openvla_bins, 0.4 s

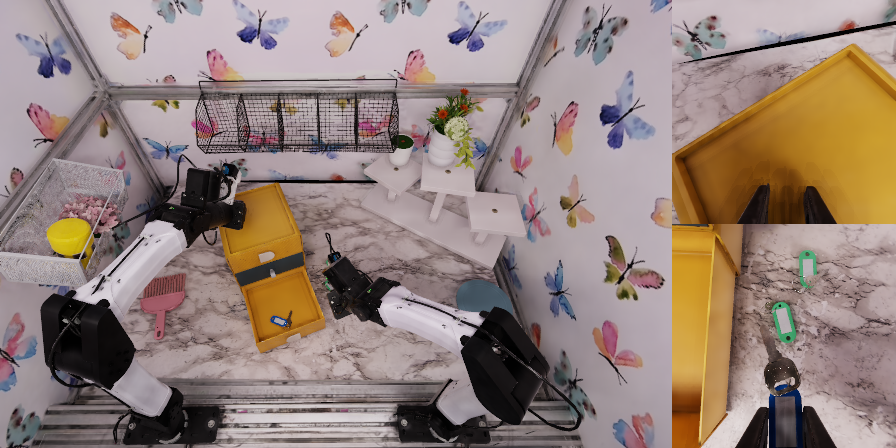R 19 189 868, -19 15 97, 92 -33 23, 21. L -253 -37 867, 17 -13 98, 97 19 -14, 21. Camera 893, 0 -62 -78

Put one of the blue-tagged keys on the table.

146 146 157 127 116 113 55 128 128 128 128 128 128 59
